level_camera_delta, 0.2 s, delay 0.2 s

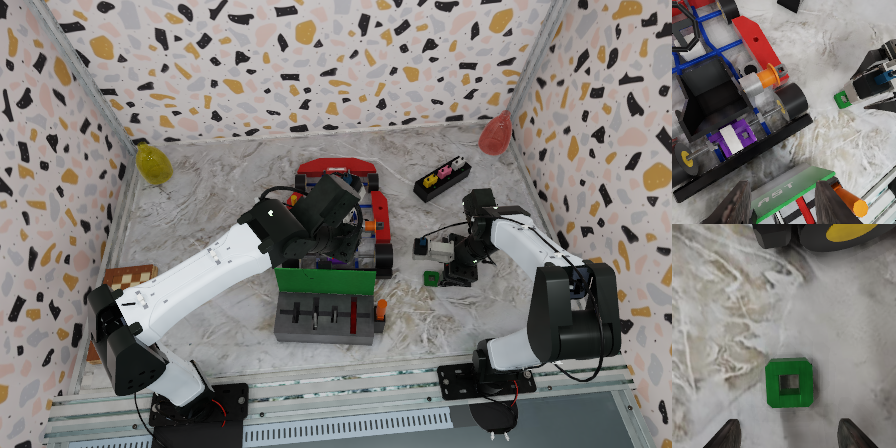R 236 858 414, -33 94 4, 13 1 99, 59. L 12 670 398, 39 80 45, 85 -14 -50, 40. Camera 910, -1 84 54, 100 2 0

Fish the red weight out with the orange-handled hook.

R500500500500500500501 L519533473498470510501
